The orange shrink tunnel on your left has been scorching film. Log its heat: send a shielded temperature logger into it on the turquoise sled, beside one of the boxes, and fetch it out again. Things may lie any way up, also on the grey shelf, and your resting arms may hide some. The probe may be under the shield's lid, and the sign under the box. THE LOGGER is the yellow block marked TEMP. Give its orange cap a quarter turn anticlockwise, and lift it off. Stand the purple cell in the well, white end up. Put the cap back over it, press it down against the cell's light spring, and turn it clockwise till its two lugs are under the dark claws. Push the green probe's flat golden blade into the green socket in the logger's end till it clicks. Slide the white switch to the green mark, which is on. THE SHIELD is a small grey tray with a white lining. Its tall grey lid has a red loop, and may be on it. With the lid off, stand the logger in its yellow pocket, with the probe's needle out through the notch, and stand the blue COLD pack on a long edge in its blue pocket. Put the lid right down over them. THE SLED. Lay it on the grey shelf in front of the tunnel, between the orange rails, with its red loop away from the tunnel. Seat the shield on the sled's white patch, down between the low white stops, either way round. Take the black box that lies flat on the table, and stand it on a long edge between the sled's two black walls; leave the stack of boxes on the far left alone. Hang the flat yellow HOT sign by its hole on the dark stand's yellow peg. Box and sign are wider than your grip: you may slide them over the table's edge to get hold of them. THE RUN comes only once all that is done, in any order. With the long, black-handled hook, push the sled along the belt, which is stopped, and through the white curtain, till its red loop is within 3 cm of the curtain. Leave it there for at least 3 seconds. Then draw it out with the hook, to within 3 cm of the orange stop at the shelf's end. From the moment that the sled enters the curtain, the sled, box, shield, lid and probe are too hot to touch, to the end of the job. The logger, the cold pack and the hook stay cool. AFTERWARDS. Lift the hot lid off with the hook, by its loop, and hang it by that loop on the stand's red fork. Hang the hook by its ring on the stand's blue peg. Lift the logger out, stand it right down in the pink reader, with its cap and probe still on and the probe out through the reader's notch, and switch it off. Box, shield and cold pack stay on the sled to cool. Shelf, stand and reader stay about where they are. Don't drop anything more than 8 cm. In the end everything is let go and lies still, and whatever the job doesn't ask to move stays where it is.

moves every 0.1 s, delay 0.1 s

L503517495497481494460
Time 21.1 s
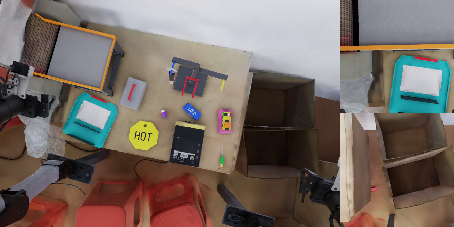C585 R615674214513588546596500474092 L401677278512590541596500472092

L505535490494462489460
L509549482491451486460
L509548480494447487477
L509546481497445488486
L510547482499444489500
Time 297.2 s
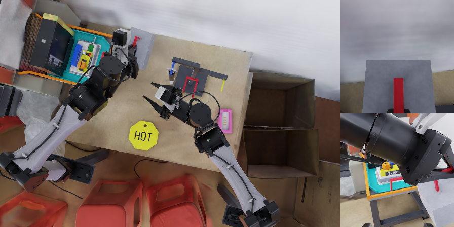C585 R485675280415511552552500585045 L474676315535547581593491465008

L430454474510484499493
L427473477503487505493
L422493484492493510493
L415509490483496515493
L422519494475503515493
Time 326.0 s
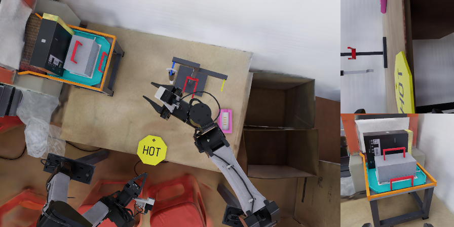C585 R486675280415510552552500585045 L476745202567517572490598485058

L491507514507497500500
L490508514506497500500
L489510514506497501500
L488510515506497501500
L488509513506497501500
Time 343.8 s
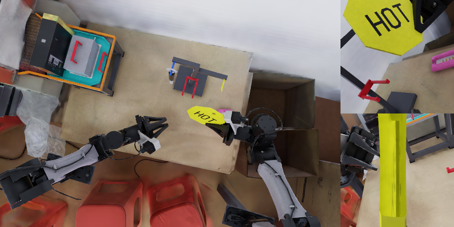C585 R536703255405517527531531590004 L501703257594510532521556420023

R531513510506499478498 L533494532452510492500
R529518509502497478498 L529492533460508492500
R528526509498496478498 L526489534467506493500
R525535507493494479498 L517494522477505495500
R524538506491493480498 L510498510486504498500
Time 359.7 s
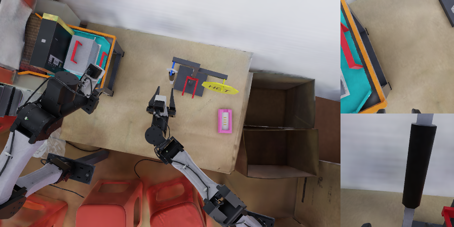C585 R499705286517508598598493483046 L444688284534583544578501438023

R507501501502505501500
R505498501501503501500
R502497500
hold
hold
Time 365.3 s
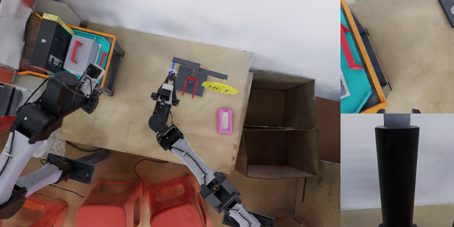C585 R505705297528501596596500472020 L444688284534583544578501438023

R495488482497498499490
R495488480497498499490
R494488477497497499490
R494487476497497499490
R493488476497497499490
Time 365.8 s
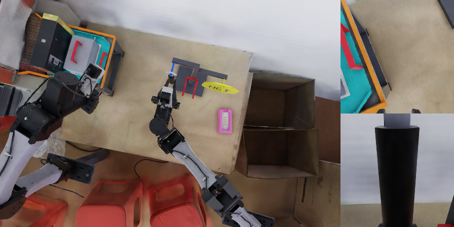C585 R505705293525503597597496475020 L444688284534583544578501438023

R493488480
R493488481
R493488480498498500490
R492488478
R492488477498498500490
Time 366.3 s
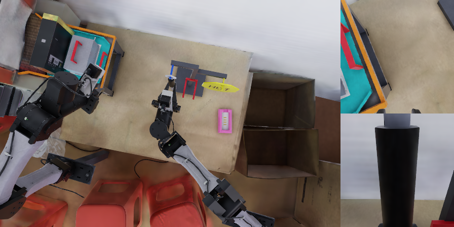C585 R505705290524504597597494476020 L444688284534583544578501438023

R492488479
R492488481
R492488483
R492488484
R492488484
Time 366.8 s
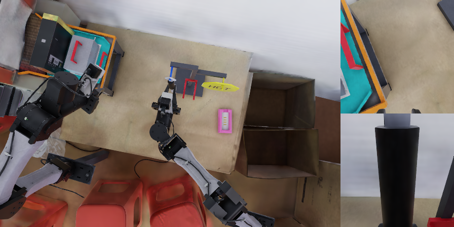C585 R505705288523505597597494477020 L444688284534583544578501438023

R493489487
R496491493
R505491501
R511491505
R510492505
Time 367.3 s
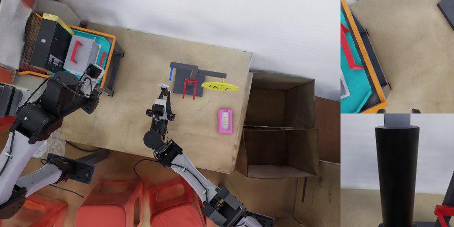C585 R500704283520507598598492481020 L444688284534583544578501438023

R509494505
R507497504
R504498503
R500499501
R498499500
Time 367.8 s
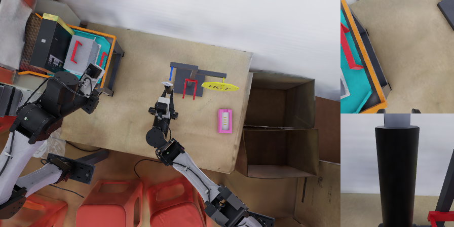C585 R502702284522506597597493478020 L444688284534583544578501438023

R498499500
R498499500
R498499500
R498499500
R498499500
R498499500
R498499500
R498499500
R493499484501501501490
R488499468501503501490
R480502457499500497490
R468503449497496493490
R467501447493489485490
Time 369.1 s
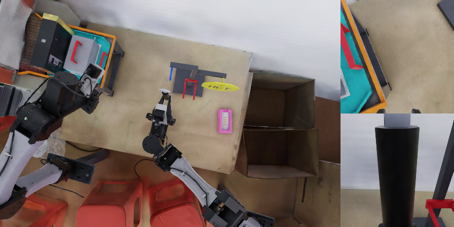C585 R499703276522506597597492478020 L444688284534583544578501438023

R472501449490485477490
R486501459488481468490
R493502468486477461490
R495506474485473457490
R493510475484471455490
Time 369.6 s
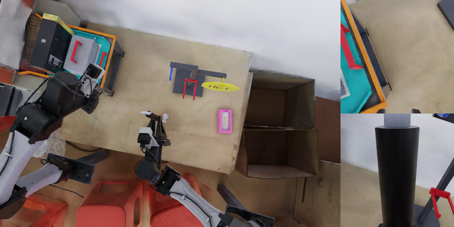C585 R491699259507511599595467497020 L444688284534583544578501438023

R494513476484468454490
R495517475484467453490
R495519472486465453490 L509498488508517504527
R496519471487464454490 L518495477516533509527
R498520471488462456490 L522496466521543512514
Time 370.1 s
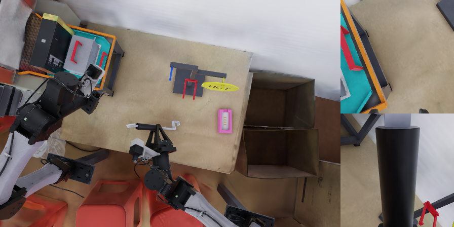C585 R490695251482527595565431532020 L445687283536582545575504434042

R499519470489461457490 L523500461522546514500
R500519468490459459490 L522504462522545514500
R500519466491458461490 L522507463522545514500
R500517465492456463490 L523507462523545513500
R499512464493455466490 L523505462523544512500
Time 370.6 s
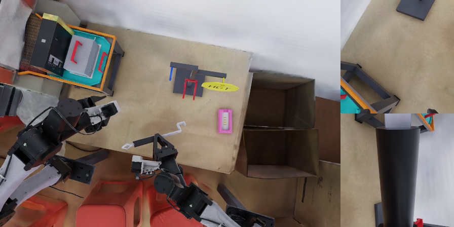C585 R490695242461547579510417555020 L453684268549575544529534411050

R499504465495454471490 L524504460524544511500
R498498465496454476490 L525504460525544511500
R500498465497455480490 L525505460526543510500
R500500465497456482490 L524506461527543509500
R500499470498462486490 L523505461529542508500
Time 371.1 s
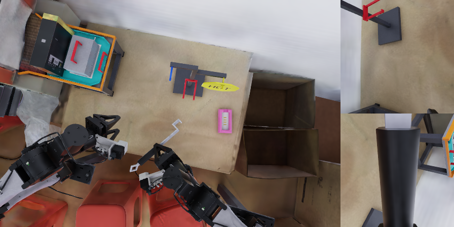C585 R490694233446563556459423548020 L462683252562569537477561424050

R499496476498467490490 L523504461530541507500
R499498482498477494490 L524503460530541505500
R499502485497484496490 L523504461531540504500
R499508487495490496490 L523505462531538503500
R500508489495493497490 L523505461531538502500
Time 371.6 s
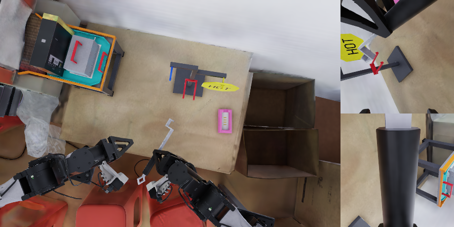C585 R490691229439568542441426533020 L470682236575562524445578471050

R499506491495494498490 L521505463529535500500
R499507492495495499490 L519505466528533499500
R499506494496496499490 L516508468524529500500
R500506496497497499490 L515509468520526500500
R500505498 L510510478513518501500
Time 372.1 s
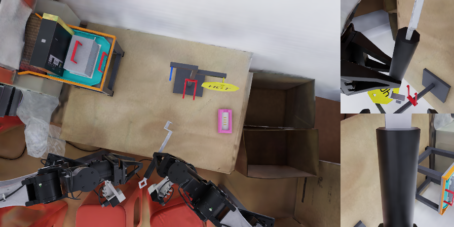C585 R490691227438569537438428532020 L477681222583556510444580521050

R499504500 L506512488507511502500
R499503501 L504513495504506503500
R499503502 L503514496502504503500
R499504502 L503514496500503503500
R500504502 L503514496500503503500
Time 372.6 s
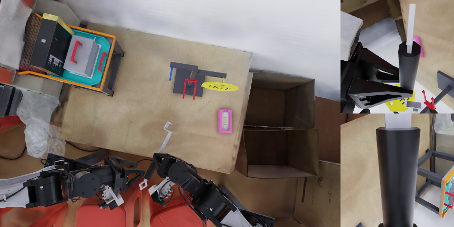C585 R490691226438570535438428531020 L479681219584554507447578534050

R500503501 L503513496500503503500
L503509496499503502500
L502505497
L501502498
hold
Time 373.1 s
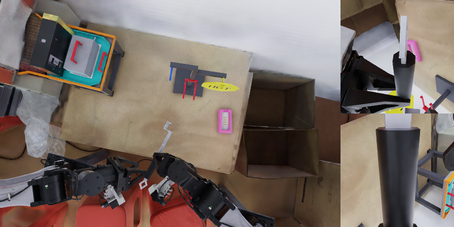C585 R490692226438570535437429532020 L479684218583556505446577535050

hold
hold
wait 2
L505507501500499503500
L510513501501499506500
L510512501501499505500
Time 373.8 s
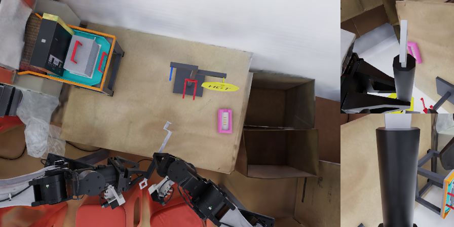C585 R490692226438570535437429532020 L480685217582557504445576535050

L510507501501499504500
L510500502501498502500
L511499503
L511496503501498501500
L509489504502498499500
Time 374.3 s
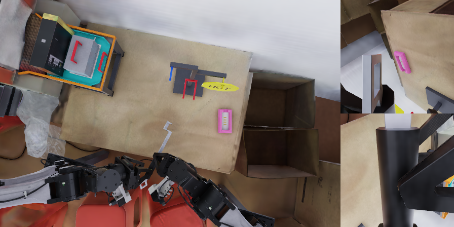C585 R490692226438570535437429532020 L483694217576565502439571535050

L509488504502498498500
L509489504502498499500
L510492504
L511492503501498500500
L508490503
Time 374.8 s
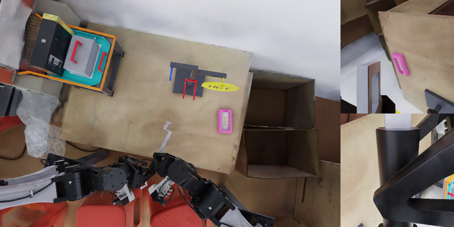C585 R490692226438570535437429532020 L486695217574567502437569535050

L506487503502498498500
L504486503502498498500
L503487503502498498500
L503487503502498498500
L503488503502498498500
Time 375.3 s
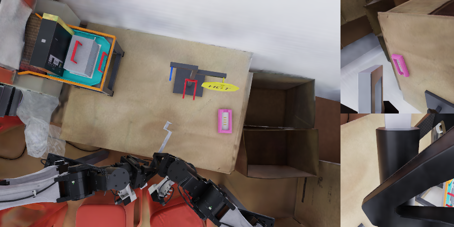C585 R490692226438570535437429532020 L487695217574567501437569535050

L502490503502498499500
L500496503
L498501503
L497504502
L497504501
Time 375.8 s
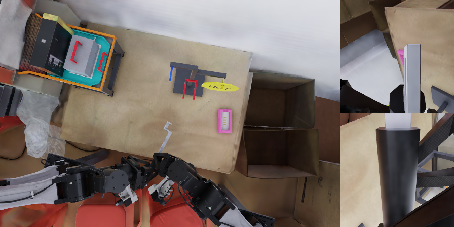C585 R490692226438571535437429532020 L488691217576564503439571536050

L497504500
L498503500
L499502500
hold
L500501500499500500460
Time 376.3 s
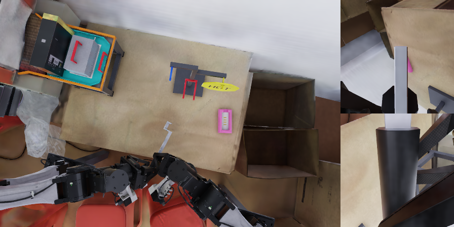C585 R490692226438570535437429532020 L488692217575566503438570536050

L500500500499500500460
L500500500499500500469
L500500500499500499482
L500500500500500499482
L500500500500500499482
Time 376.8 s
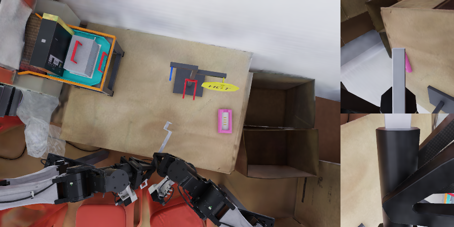C585 R490692226438570535437429532020 L488692218575566504437569535020

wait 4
R500500500500500500522
R500500500500500500522
R500500500500500500518
L501498500
L501497499
L501496500
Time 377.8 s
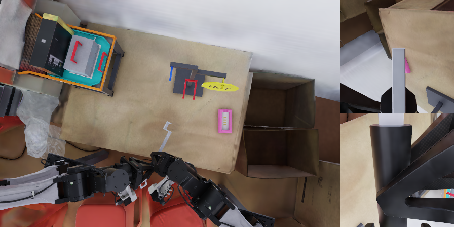C585 R490692227438570535437429532040 L487693218574567504437569535020

R508492495501501501500 L501496500
R516484490502501503500 L501496500
R522475487504502504500 L501497500
R526464486506502507500 L501497500
R519469492505502506500 L500498500
R512483496502502503500 L500498500
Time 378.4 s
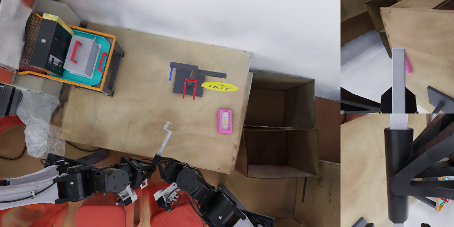C585 R496687223436567538440426530040 L488693218575566504437569535020

R504495499
R503500500
R503500500
R503500500
R503500500
R502500500
R502500500
hold
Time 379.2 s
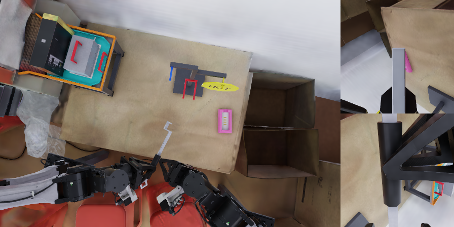C585 R497684222435565540442424529040 L488693218575566504438570535020

hold
hold
hold
hold
hold
R500498500
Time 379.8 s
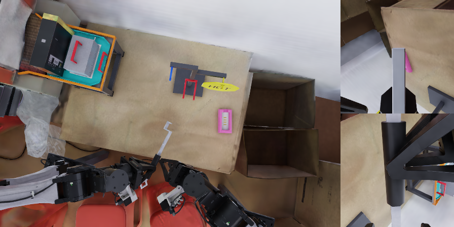C585 R498684222436566539442425530040 L488693218575566504438570535020

R500498500
R500488514490506514500 L501491526501482492490
R501478528479512528500 L502482553503465484490
R504472542472515536500 L500480568503455479490
R500469546471515540500 L498480575503452477490
R497471547470511540500 L496482574502452475490
R497473546469509540500 L494482572502453474490
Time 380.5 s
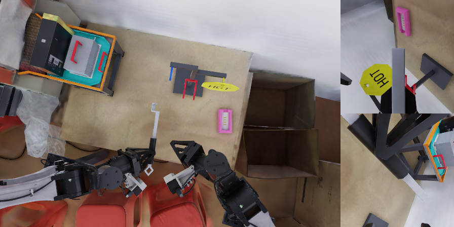C585 R505678237428556541475424559040 L487689233578552534441579514020

R500471549468507540500 L492481570502454472490
R502469549468506540500 L492482570502455471490
R504469551467504540500 L492489568502456471490
R505470552467502539500 L491493566502457471490
R507472553467499537500 L489494562502459471490
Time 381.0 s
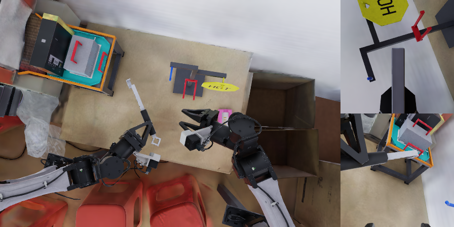C585 R512670261415535539520452585040 L486684257562529573467594491020

R508475553467497534500 L488493559502461471490
R509478551473496529500 L488492555503464472490
R509483550478496524500 L490489550503467472490
R503491530486495516500 L496484546504472473490
R498498512492494510500 L500484543505476475490
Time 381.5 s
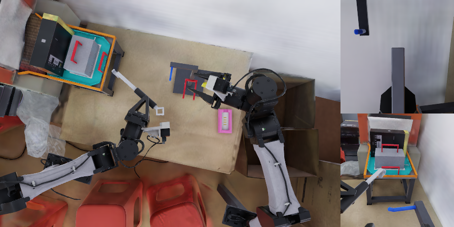C585 R519661285409515537537492593040 L483686277533515593498599485020

R493503498495493505500 L501492534504484483490
R492501497499494503500 L501502525503490489490
R493502498501495502500 L501508519502494494490
R493506499501495502500 L502511517501495496490
R493507500501496501500 L502516518500496499490
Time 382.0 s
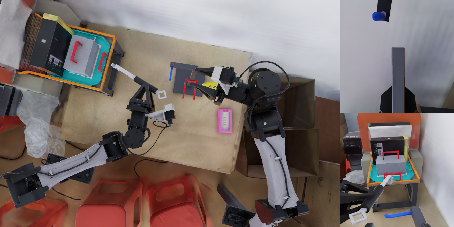C585 R519659286407512535535500594040 L484685286521507598517598489020

R495508501501497501500 L501520518500496501490
R497506501 L501515514500497500490
R499503501 L503511510
R500502500 L503508506
R500503500 L503508506
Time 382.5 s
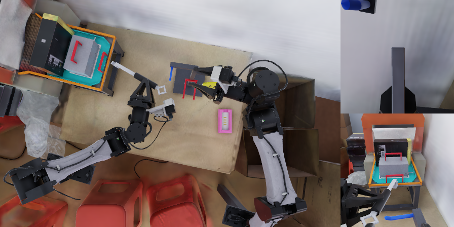C585 R519660287406510532532499595040 L483688290518507598518598490020

R500504500 L503508506
R501504500 L503509505
R501502500 L503508505
L502503503
L501498502
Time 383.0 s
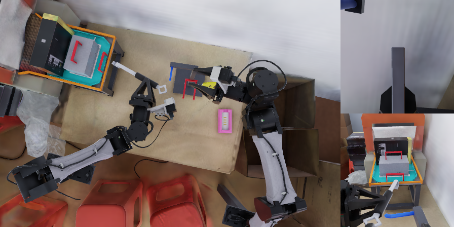C585 R519661287406510532532500595040 L484691291517508598516598490020

L501495501
L501496501
L501498500
hold
hold
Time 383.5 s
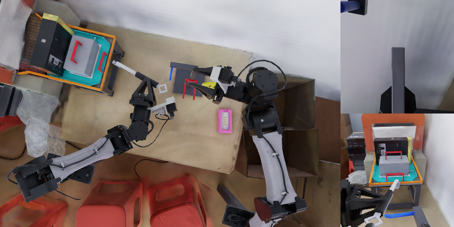C585 R519661287406510532532500595040 L484690291517507598517598490020

hold
L495501501500499501490
L491500502499498501490
L487501504
L484501504499497501490
L482501503499497501490
L482501501499497501490
L480502501499497502490
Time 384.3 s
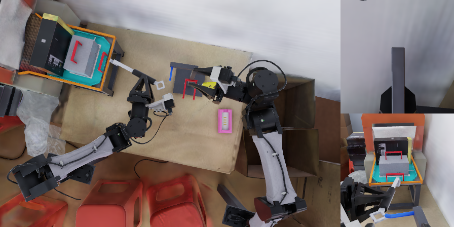C585 R519661287406510532532500595040 L482690294514507599518598491020

L478501501499497502490
L478500501499497501490
L479497501500497501490
L482497499
L482498499500498501490
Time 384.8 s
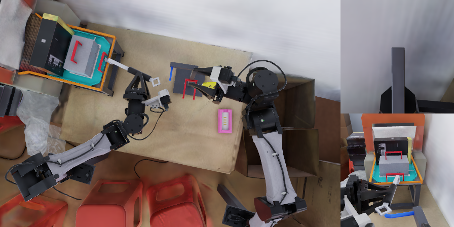C585 R519661287406510532532500595040 L477691297511508599517598491020

L483498499500498501490
L483496499500498500490
L485495497
L487495496
L489496495
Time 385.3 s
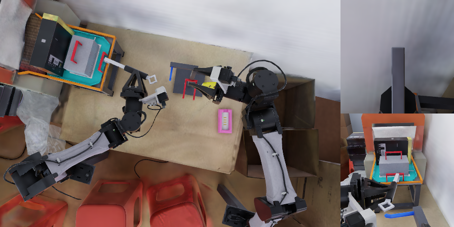C585 R519661287406510532532500595040 L475691298508508599517598491020

L490497494
L490497494
L490497494
L493497496
L496498498
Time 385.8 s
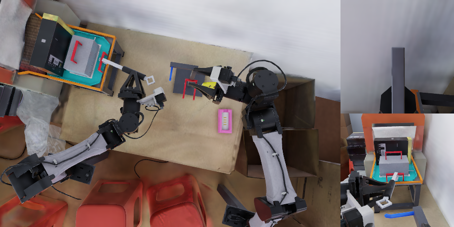C585 R519661287406510532532500595040 L473690297508507599518598491020

L498502499
L499504499
L499503500
hold
hold
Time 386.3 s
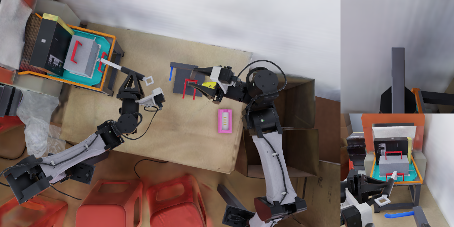C585 R519661287406510532532500595040 L472690297508507599518598491020

L497500499500503501490
L494499498500506501490
L488497499500507501490
L483494501501506500490
L474495507
L466496511
